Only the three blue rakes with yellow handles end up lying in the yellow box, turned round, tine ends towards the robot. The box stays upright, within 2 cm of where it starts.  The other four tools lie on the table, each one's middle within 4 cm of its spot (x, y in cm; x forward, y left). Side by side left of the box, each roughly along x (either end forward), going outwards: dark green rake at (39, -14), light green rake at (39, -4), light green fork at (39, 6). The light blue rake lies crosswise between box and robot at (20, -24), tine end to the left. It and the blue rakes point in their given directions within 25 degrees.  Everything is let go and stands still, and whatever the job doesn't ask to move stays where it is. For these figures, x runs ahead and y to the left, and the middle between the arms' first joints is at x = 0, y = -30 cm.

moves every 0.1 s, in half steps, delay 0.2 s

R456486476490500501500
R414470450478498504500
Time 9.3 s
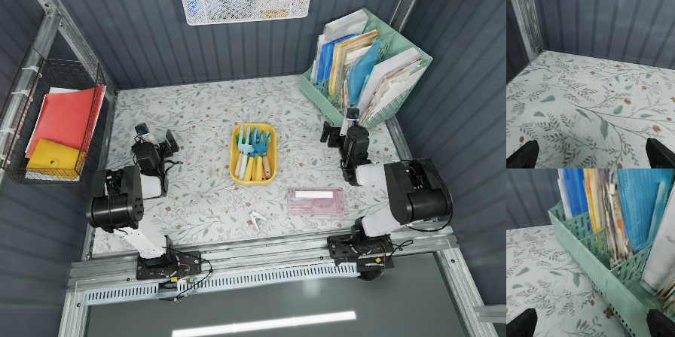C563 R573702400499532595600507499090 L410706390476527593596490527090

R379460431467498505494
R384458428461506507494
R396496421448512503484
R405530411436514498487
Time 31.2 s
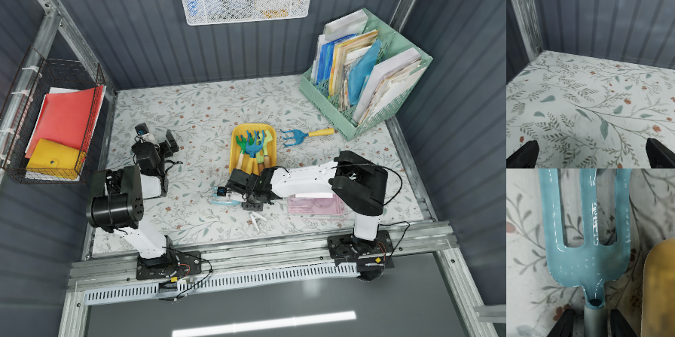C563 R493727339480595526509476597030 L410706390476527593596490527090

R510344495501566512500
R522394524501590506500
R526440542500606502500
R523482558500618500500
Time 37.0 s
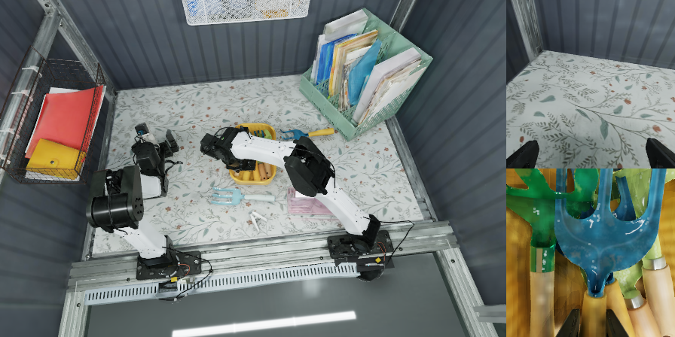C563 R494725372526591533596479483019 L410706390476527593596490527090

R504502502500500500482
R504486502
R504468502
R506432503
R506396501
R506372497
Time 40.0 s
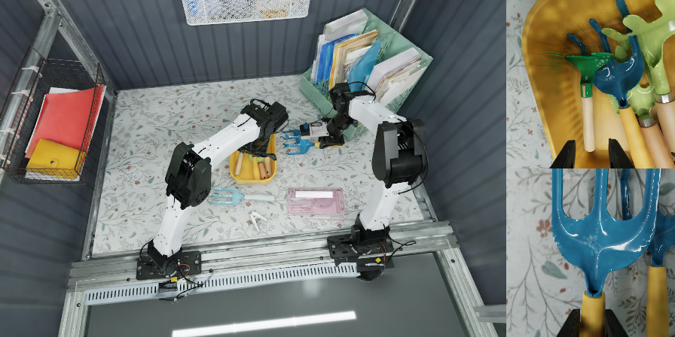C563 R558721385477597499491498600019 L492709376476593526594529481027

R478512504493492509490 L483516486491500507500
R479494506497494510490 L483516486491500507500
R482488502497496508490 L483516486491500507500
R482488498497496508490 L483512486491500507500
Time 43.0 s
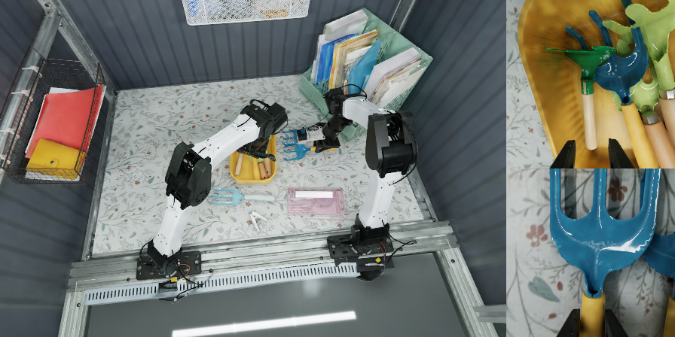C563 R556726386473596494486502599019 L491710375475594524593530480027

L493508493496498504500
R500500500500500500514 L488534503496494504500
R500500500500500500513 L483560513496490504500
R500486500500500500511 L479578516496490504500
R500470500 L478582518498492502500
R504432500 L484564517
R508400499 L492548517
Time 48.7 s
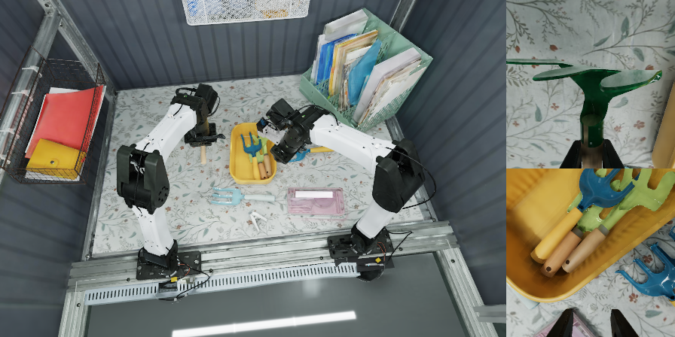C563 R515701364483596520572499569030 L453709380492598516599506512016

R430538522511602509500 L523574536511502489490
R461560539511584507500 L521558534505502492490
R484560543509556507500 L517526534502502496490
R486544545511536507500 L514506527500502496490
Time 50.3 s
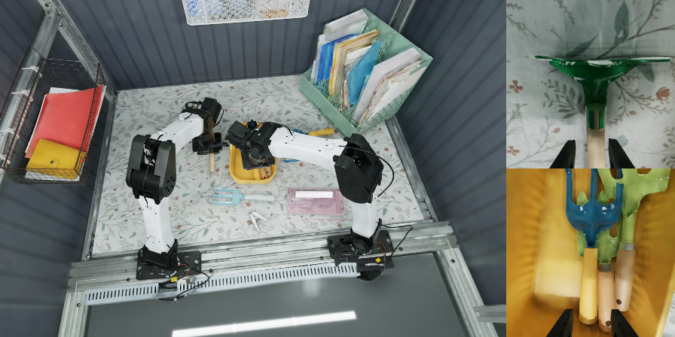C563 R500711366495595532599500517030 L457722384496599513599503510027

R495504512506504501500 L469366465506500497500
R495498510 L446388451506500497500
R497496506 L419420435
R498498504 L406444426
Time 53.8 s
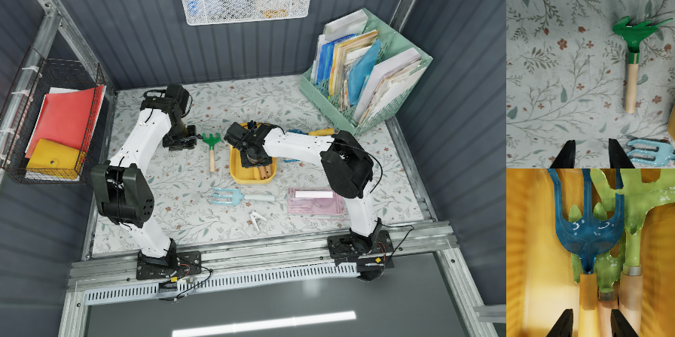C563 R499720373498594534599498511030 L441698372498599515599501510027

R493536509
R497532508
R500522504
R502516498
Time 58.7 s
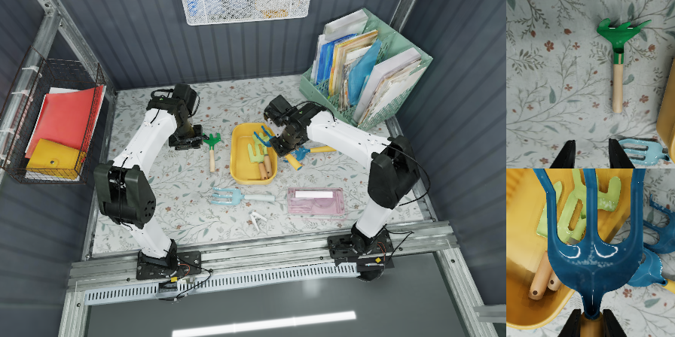C563 R525701372484596522576498564017 L453696372502598519600497507027

R566468498521388512490 L645524523504486480500
R569472492521386510490 L645528521504486480500
R574474484519384508490 L647526521506486480500
R564488479517390508490 L638534524506486480500
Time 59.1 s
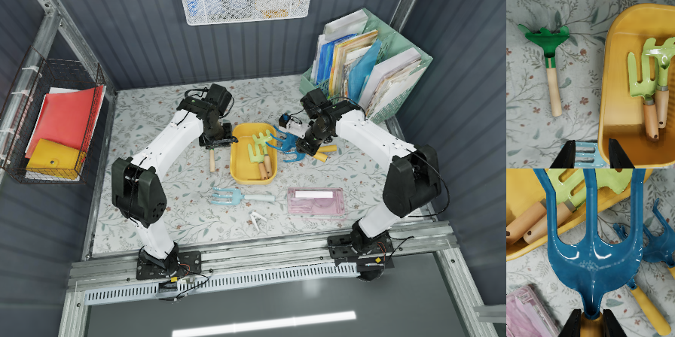C563 R541701373472595514540498592017 L478696374512596524599486507027

R556502477513396507490 L630542529506486480500
R528540480509416507490 L593566534503488484500
R506576482506434505490 L563582538501490488500
R491600487504450504490 L535578533501492494500
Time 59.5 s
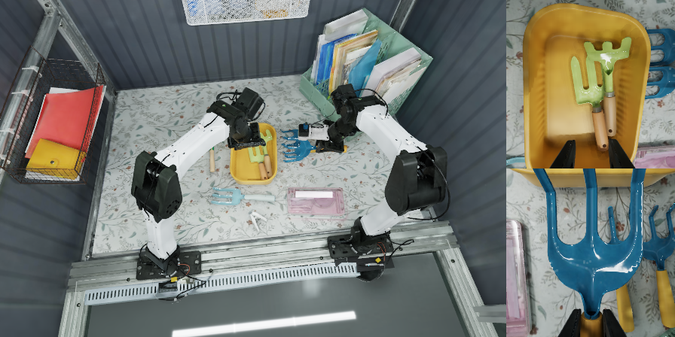C563 R553704372466594504496494600017 L499699376520594529597476508027

R488604503505460506490 L520576526498494498500
R486580517506474505490 L511562513496494502500
R486558523504484504490 L505550506496496502500
R488526523502492502490 L500544502494498503500
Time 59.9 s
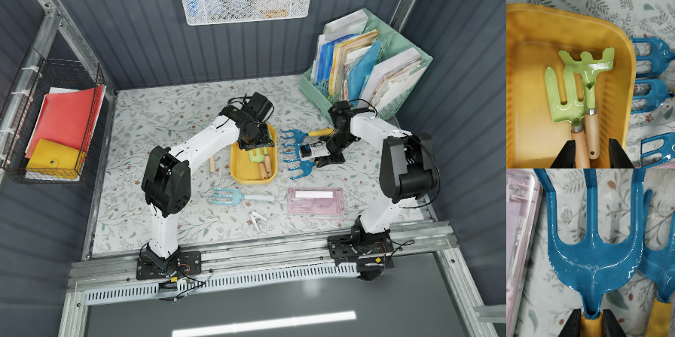C563 R554724367468594490474502597017 L504704380524592532595472510027

R488510517500494502490 L498542500494498503500
R489494515 L498544498494498505500
R489490513 L498544498494498505500
R489490513 L498544498494498505500
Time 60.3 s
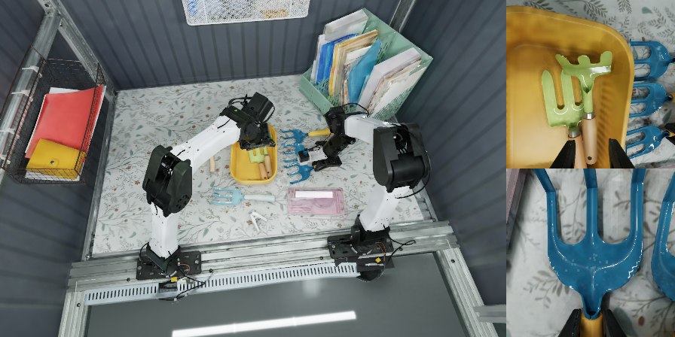C563 R554728368468594487473504596017 L504704381524592532595471510027

R489490511 L496544498494498505500
R491490511 L496544498494498505500
R489490511 L496540496494498505500
R489490511 L496532498494498503500
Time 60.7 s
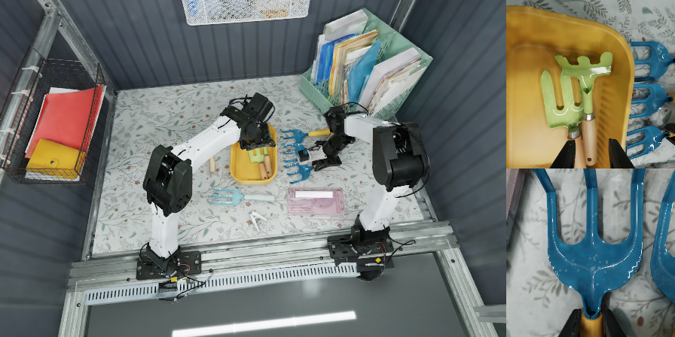C563 R554728368468594487473504596017 L504706381524592532595472511027

R491490511 L496530498496498504500
R491490511 L498530498496500504500
R489490511 L498530496496500504500
R489490511 L496530496494500503500
R491490511 L496530496494498503500
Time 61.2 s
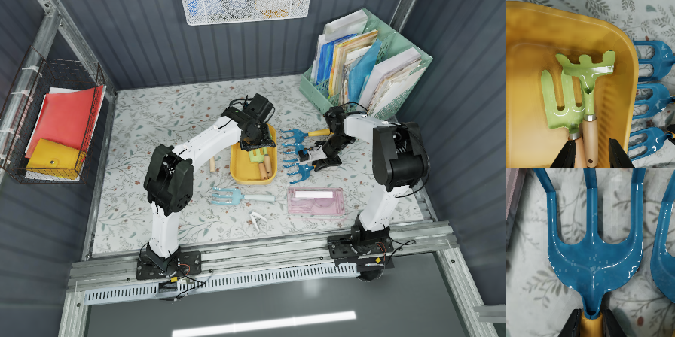C563 R554728368468594487473504596017 L504706381524592532595472511027

R489490511 L496530496494500503500
R489490511 L496530496496500504500
R489490511 L496530496496500504500
R489490511 L496530496496500504500
R491490511 L496526496496500504500
R491490511 L498526498496500504500
R493492507 L496526498496500504500
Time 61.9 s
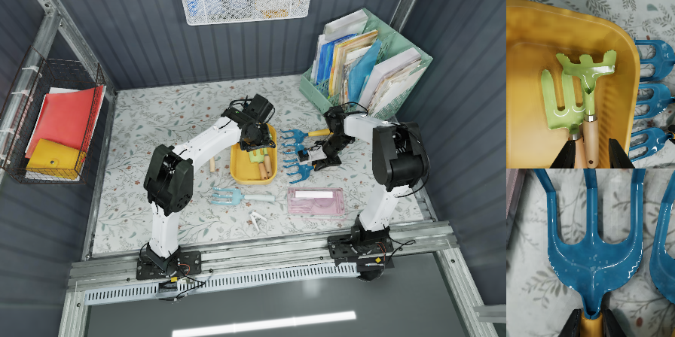C563 R553728368468594487472503596017 L504707381524592532595472511027

R495492506 L496526498496500504500
R495492506 L496526498496498504500
R495492506 L498526498496500504500
R495492506 L496526498496500504500
R495492506 L498526496496500504500
R495492506 L498526498496500504500
R496492504 L496526498496500504500
R498494500 L496526498496498504500
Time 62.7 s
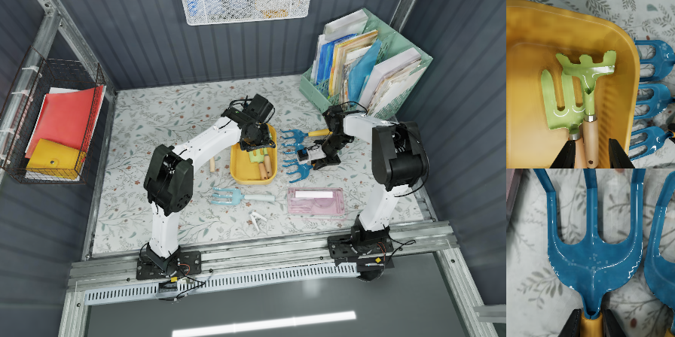C563 R553728369468594488471502596017 L504707381524592532595472511027

R498496498 L496526496496498504500
R498496498 L498526498496500504500
R498496498 L496526498496500504500
R498496498500502500514 L508552501496498504500
R498496498500502500513 L522576502496496504500
R498480498498502500511 L523594510494496503500
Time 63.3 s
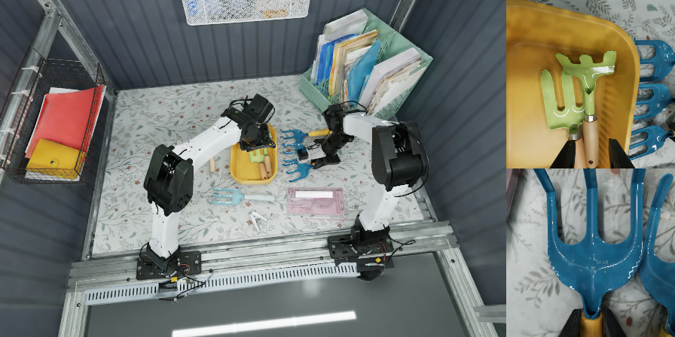C563 R552727370468594488471502596023 L505707381524592532595471511027

R500464498 L521602512494496505500
R506424499 L515584513
R510392495 L511568515
R517360491 L509552511
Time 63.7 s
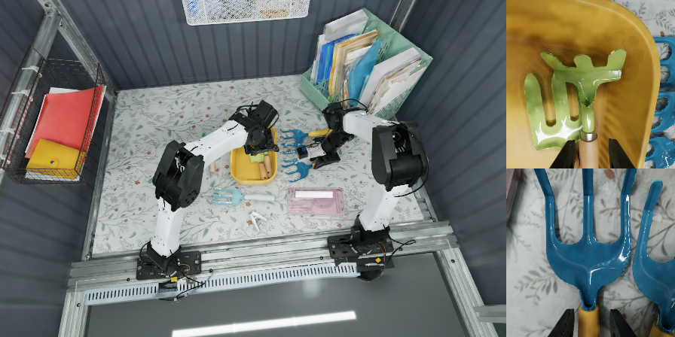C563 R552724371468594488471502596028 L507718383522593529595473513027

R523346484 L505548508
R522392474494502499500 L502540504
R519444464488500499500 L500534500
R514484459486500499500 L498530498
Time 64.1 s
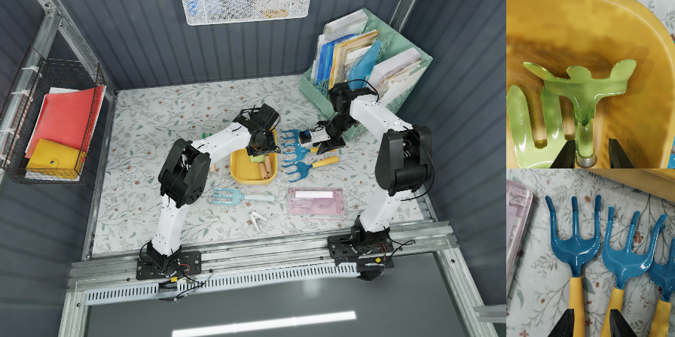C563 R553703376467594494471496596028 L509722385523592530595472513027

R511494471490500499500 L496528498
R508494483 L496530496
R507494487 L496530496
R507494487 L496530496
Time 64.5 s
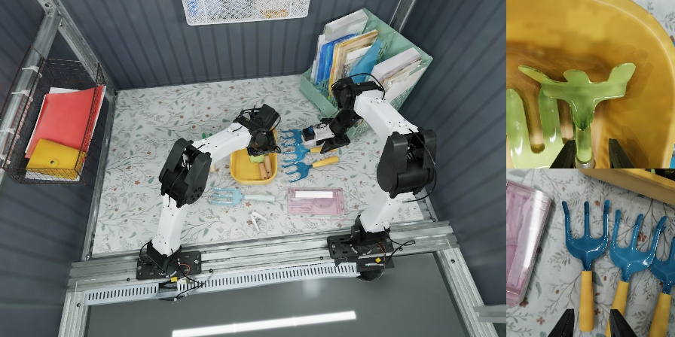C563 R554702372468594489470501595028 L509722385523592531595472513027

R507494489 L496530496
R505494488 L496530496
R505494488 L496530496
R507494489 L496530496
R507494489 L496530496
R505494488 L494526495
R505494488 L496516496
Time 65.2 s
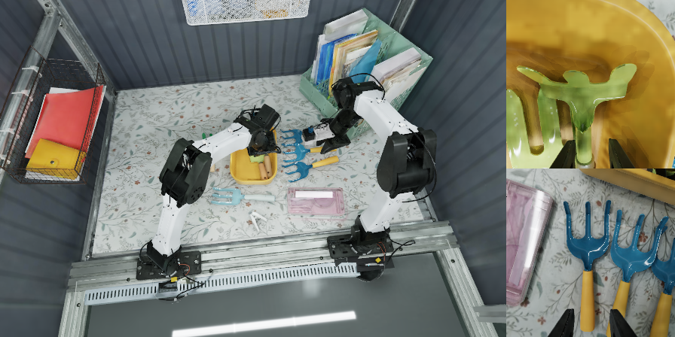C563 R554702372468594489470501595028 L509724385523593530595472513027

R505494488 L496506498
R507494489 L496504500
R507494489 L496504500
R505494490 L496504500
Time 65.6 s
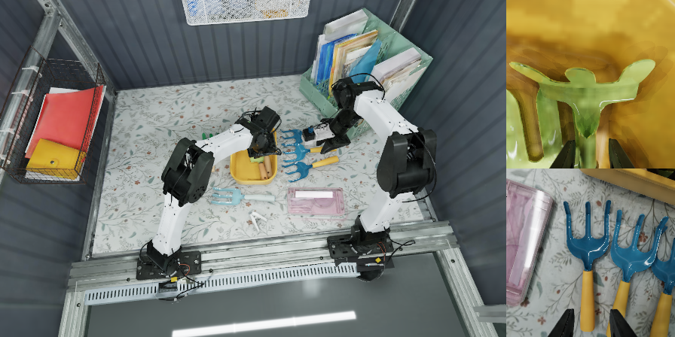C563 R554702372468594488470501595028 L509725384522593529595473514027

R505494490 L496504498
R505494490 L496504498
R505494490 L496504498
R505494490 L496504498
R505494492 L496504498
R505494492 L496502498
R505494492
R503494492
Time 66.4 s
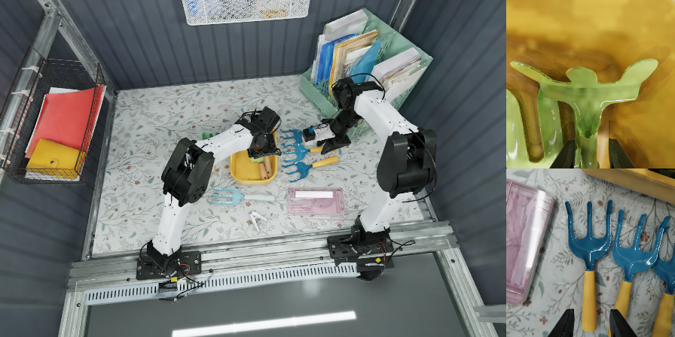C563 R554702371468594488470502595029 L509726384521593530595474514027

R503494492
R503494494
R503494494 L498500500500500500473
R503494494 L500498500500500500473
R503494494 L500498502500500498486
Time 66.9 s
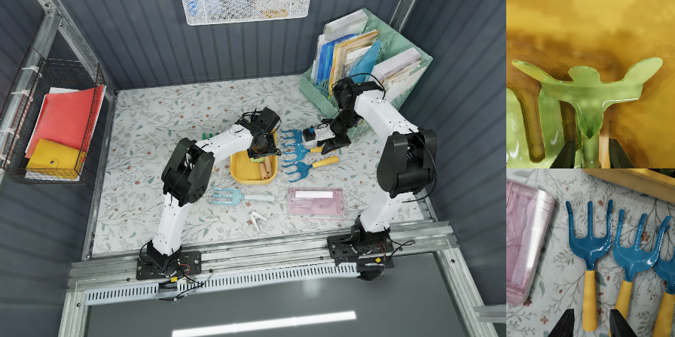C563 R554701371468594488470502595029 L509726384521593529596474514016

R503494494 L500498502500500498486
R503496494 L500498502500500498486
R504496496498530498500 L500480502
R504498498496558496500 L500464500
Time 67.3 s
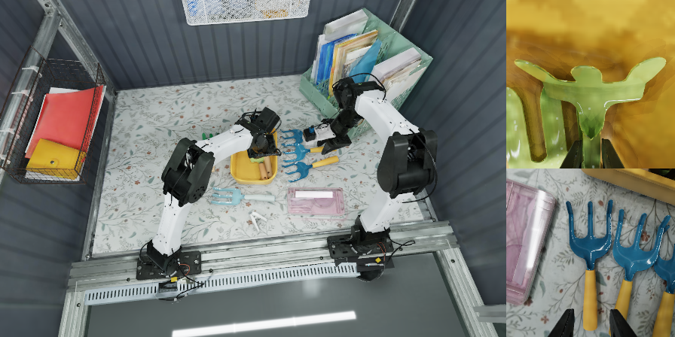C563 R554701371468594488471502596029 L509726384521593529596474514015

R506498505496584496500 L498428500
R505496514499596494500 L494392501
R506498523499602492500 L494358505
R510500527499606490500 L492340503504502496490
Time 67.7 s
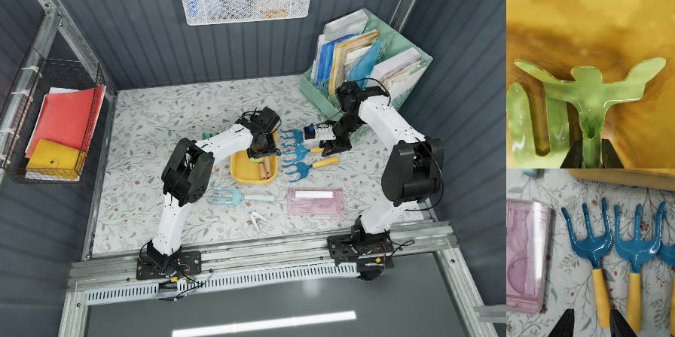C563 R555700368466594496500505600029 L508723384520594528596476515015

R510502527499608490500 L480340496
R510500527501608490500 L468348493
R512500529501610488500 L423388489502502502490
R513498531501610488500 L381420488501502506490
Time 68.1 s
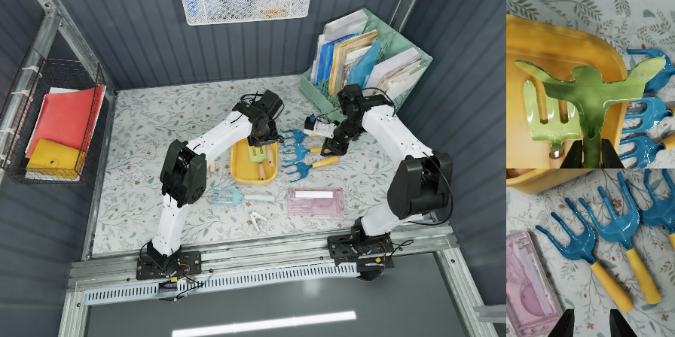C563 R556699369471596508547507588029 L509704386521593530596474514015

R515500531503612488500 L344450489501504508490
R518498530503612488500 L334464494503506506490
R514500525511612489500 L340474496508510505490
R510500525517612489500 L349476501512514505490
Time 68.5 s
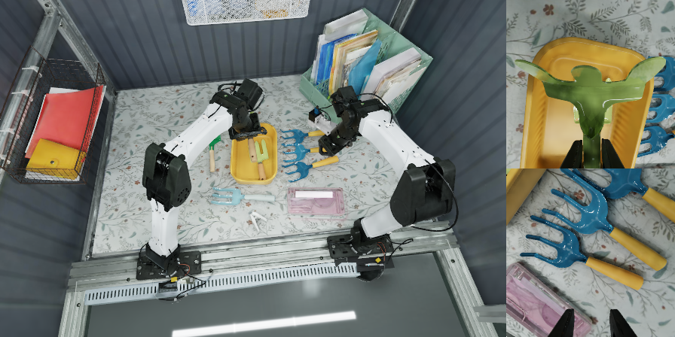C563 R556699369483598515583506555029 L486699385514595528596480518015

R506500525525612488509 L357472506514518503490
R506500527529612486509 L359470508514518503490
R506502529533614487510 L357472508516518503490
R508502529533614487506 L357476506514518503490
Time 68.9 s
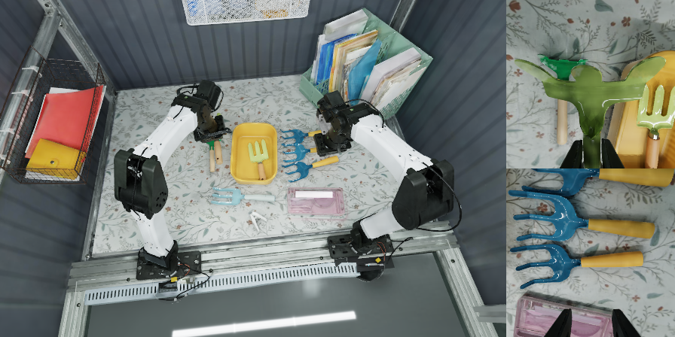C563 R555700369499598522599499510037 L459700384510596528597485518015

R512508529533614485508 L369484505514520505490
R512510527534614483506 L381492508514520505490
R512502529536614483508 L429526506512520503490
R512498525538612483506 L471554506510518501490
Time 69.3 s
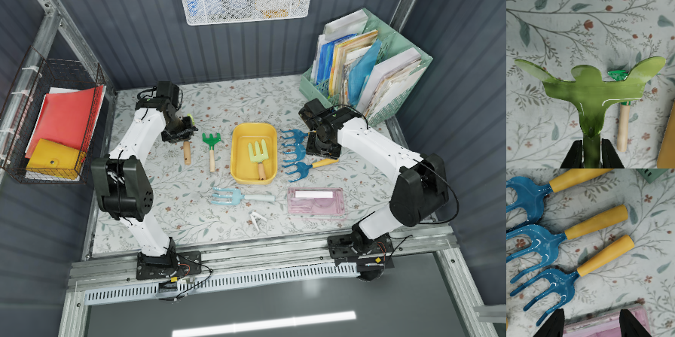C563 R554702369518595526592493461047 L434703384506596529598489516015

R512500521538610481508 L505580508508516499490
R513504515536606479505 L519590518508512497490
R515538511528584480500 L520576526504510496490
R517568510521562484500 L520560528498508496490
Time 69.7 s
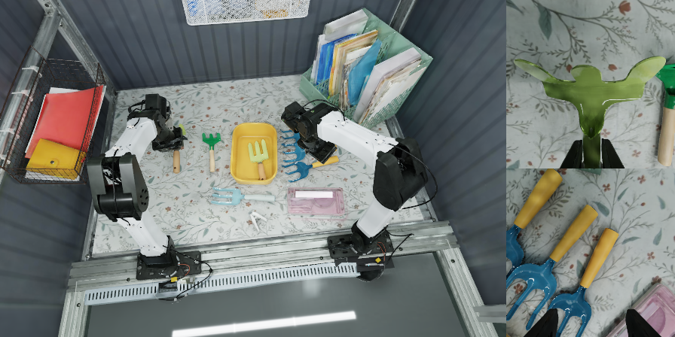C563 R553703370536591521560495420057 L429716381505596526599491512015

R525600510517546485500 L516528527498506496490
R527620516515536487500 L510508521498504496490
R526602526515524489500 L508488523
R523574534517516493500 L508480521504504496490
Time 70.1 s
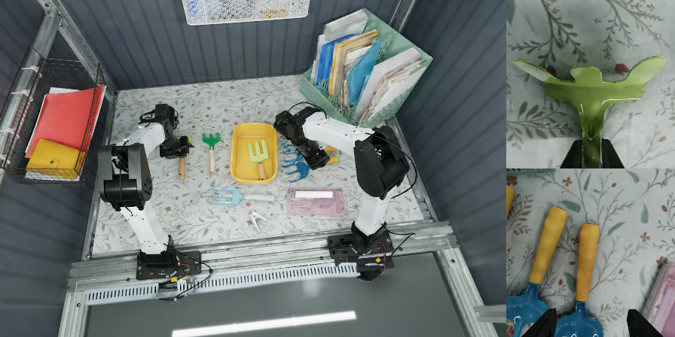C563 R555716368546588512537493407057 L430728382506598521599492511015

R519548536519508494500 L509482513502504496490
R519538532517504493500 L507486509
R518530524513502491500 L507488507
R516522519509500489500 L507486509
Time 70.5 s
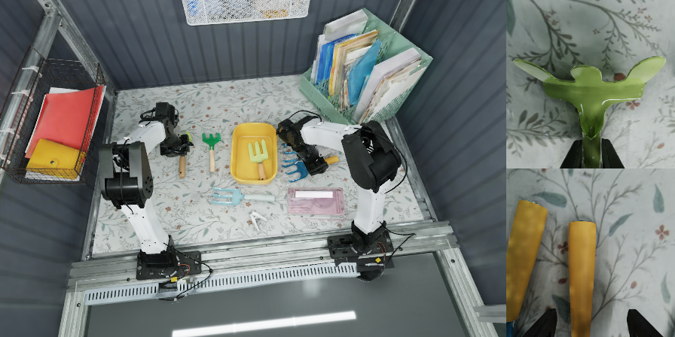C563 R558725370545588511530497405057 L430727384506597522599492511015

R515514517509498489500 L507486511
R515510515507498487500 L507486511
R515510513505498486500 L507486511
R515508513505498486500 L507486509502504496490
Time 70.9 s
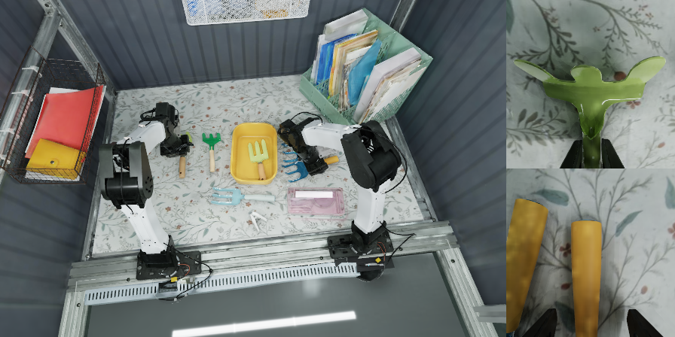C563 R558727371544589513529499404057 L430727384506598521599492511015

R515508513505498486500 L507486509502504496490
R515508513505498486500 L507488509
R515508513505498486500 L507490507
R515508513505498486500 L507490507
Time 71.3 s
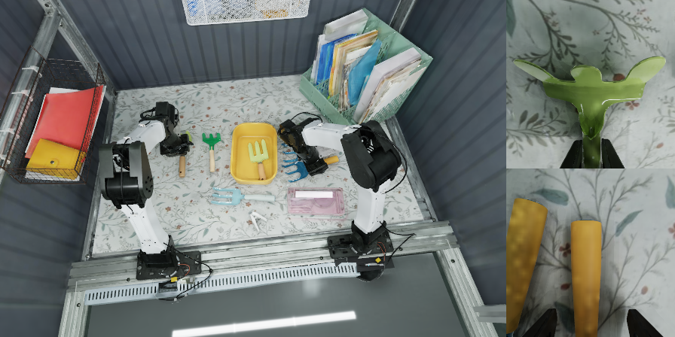C563 R558727371544589513529499404057 L430726384506597522599492511015

R513506511505498486500 L507490507
R511502511505500490500 L507490507
R505498506505500494500 L508492505
R503496506 L506494503
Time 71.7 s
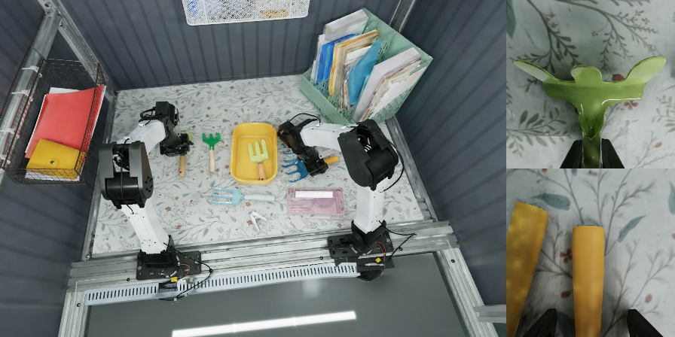C563 R559728372549586514530498405057 L430726384506597522599491510015

R502498504 L506496503
R502498504 L506496503
R502498504 L506494503
R502498504 L506496503
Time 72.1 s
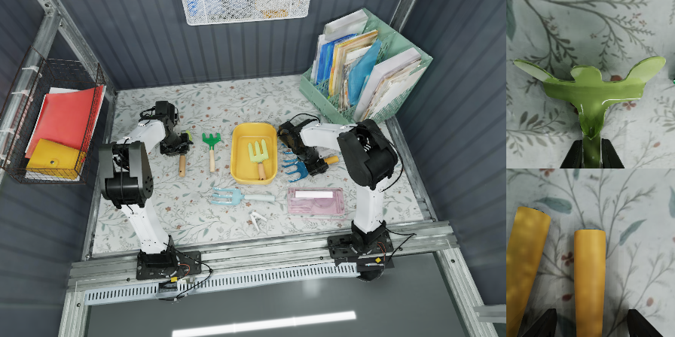C563 R560728372549586514530499405057 L430726384506597522599491510015

R502498502 L506496503
R502498502 L506494503
L506496503
L506496503
L506496503
L506496503
L506496503
L506496503
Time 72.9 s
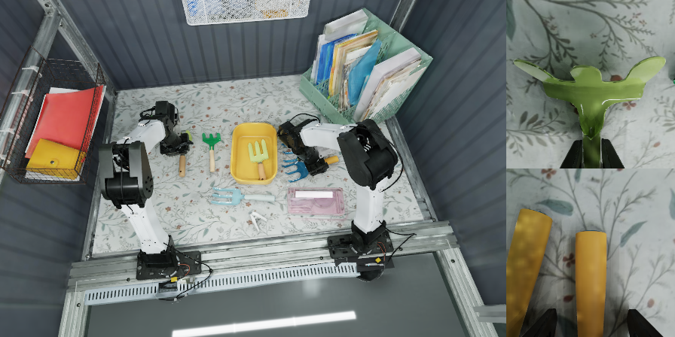C563 R560728372550586515530499405057 L431726384506597522599491510015

L504496502
L502496502
hold
hold
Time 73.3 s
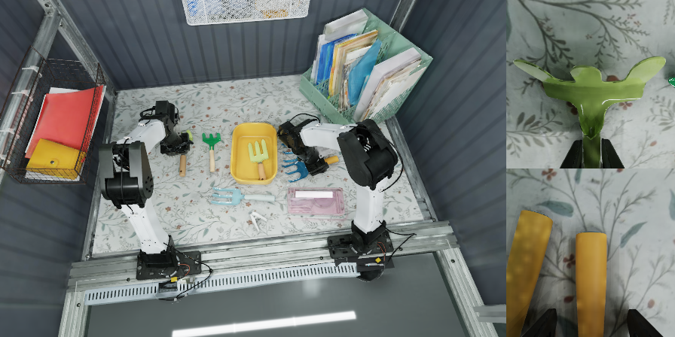C563 R560728372550585515530499405057 L431725385507597522599490509015

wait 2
R500500500500500500460 L500500500500500500514
R500500500500500500460 L500500500500500500511
R500500500500500500462 L500500500500500500509
R500500500500500500480
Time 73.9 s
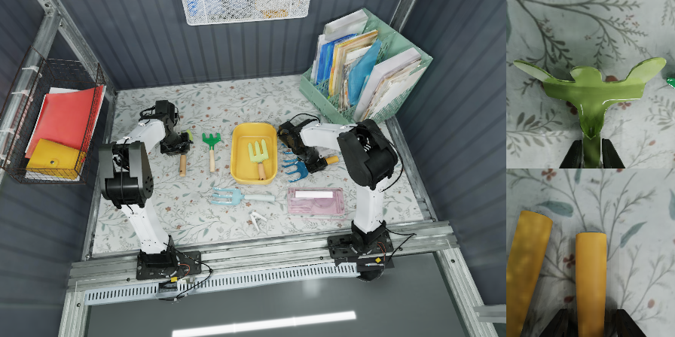C563 R560728372550585515530499405020 L431725385508597522599490509026

R500500500500500500482
R500500500500500500482
R500500500500500500482
R500484500 L498482500
R500468500 L496466498
R500428500500494500490 L492414495502498500500
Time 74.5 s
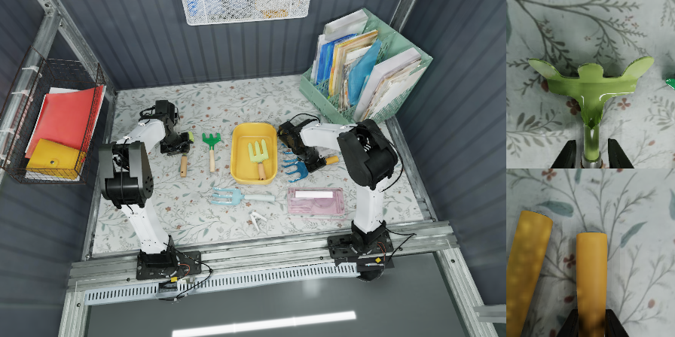C563 R560728372550585515530499405019 L431725385508597522599490509026

R500390502500490500490 L489370487
R502358502502486502490 L514356475506494499500
R504344500500482500490 L541362461506494499500
R512376501494464495490 L588416437502492498500
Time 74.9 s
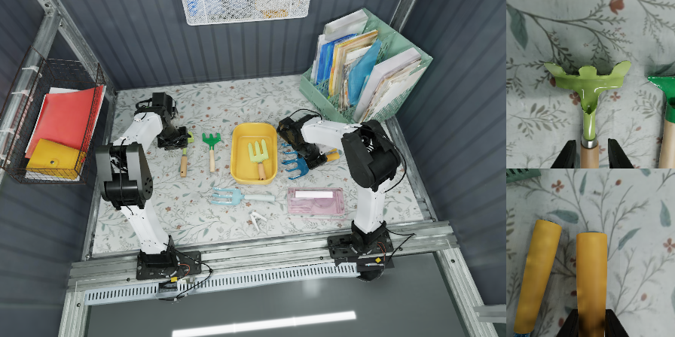C563 R559718374548586517531501405019 L431711386508597524599490509026

R516412503491450491490 L627462429498490500500
R518448506487430487490 L643490426498486500505
R513464513489418487490 L641498428500480502505
R508474521491410489490 L632494437504474502506
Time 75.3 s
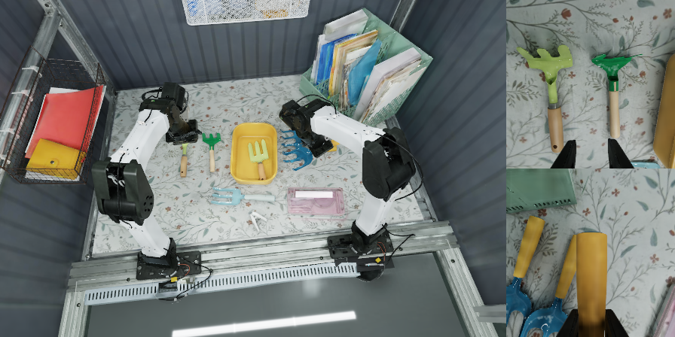C563 R559703376545586525549500413019 L452700377511596525599487505028

R499476530495404494490 L629490445508472501500
R493478540498402496490 L627488449510470501505
R486480543498400498490 L626488455512470501500
R480482546498398500490 L623496469512470501500
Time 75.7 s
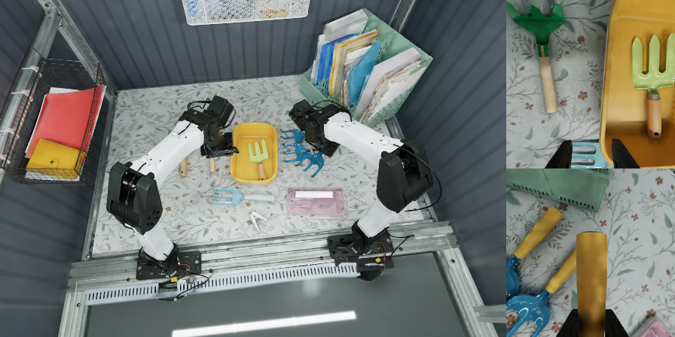C563 R563702377537586535579491440019 L479701365510596524599488506035

R476482548498396500490 L617510476510470501500
R470482540502422504490 L572546498508472503500
R467480529507446507490 L534570519508474503500
R468478521509466509490 L503566534508478503500
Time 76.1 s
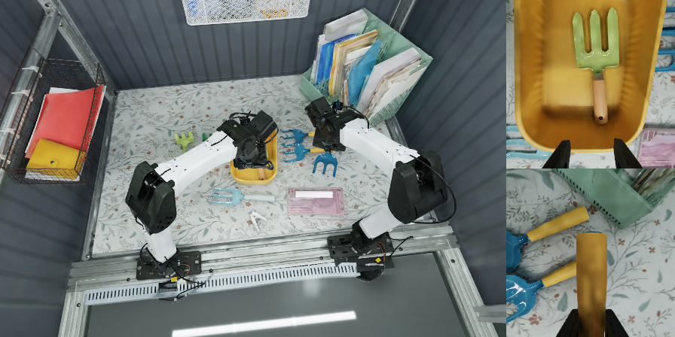C563 R564702381522588542597485480019 L503703358510596528598486512036

R473478516509478509490 L491556535508484503500
R477476514511486511490 L487532529508488503500
R479476514511490511490 L486516523508490503500
R479476514511492511490 L484510517508490505500
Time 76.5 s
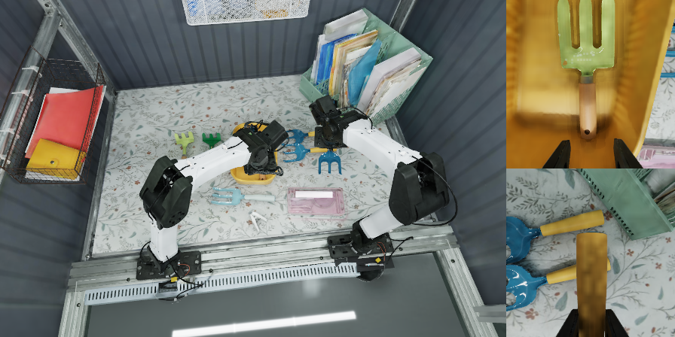C563 R563703382519589542598484488019 L504710361509595529598486516036

R481476514511492511490 L483510513506490505500
R481476514511492511490 L481512510503492506500
R481476514511492511490 L481512508503492506500
R481476514511492511490 L481512508503492506500
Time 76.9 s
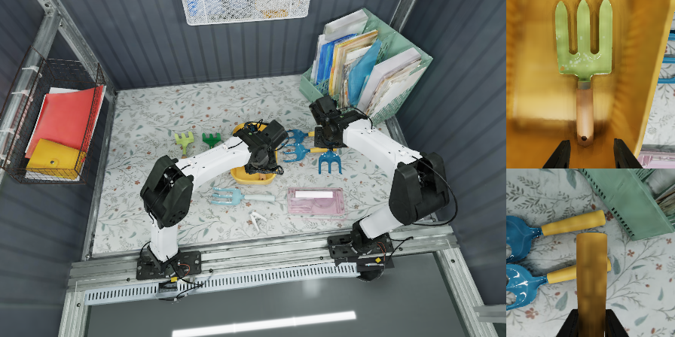C563 R563703382519589542598484489019 L505710362510595530598485516036

R481476514511494511490 L481512508503492506500
R483478513511494511490 L481512508503492506500
R485482511509496509490 L481512508503492506500
R485482511509496509490 L483512507503494506500
